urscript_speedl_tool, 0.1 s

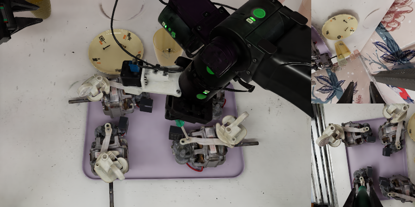R 31 505 235, -35 94 0, 11 4 99, 19. L -252 505 456, 67 54 51, -26 -47 84, 22. Camera 728, 0 90 44, 100 0 0

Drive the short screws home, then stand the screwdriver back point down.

speedl(in_tool([0.004, -0.012, -0.001, 0.07, -0.01, -0.63]), a=5) # right
rq_move(255) # right
speedl(in_tool([0.000, 0.000, 0.000, 0.00, 0.00, 0.00]), a=5) # left
rq_move(193) # left
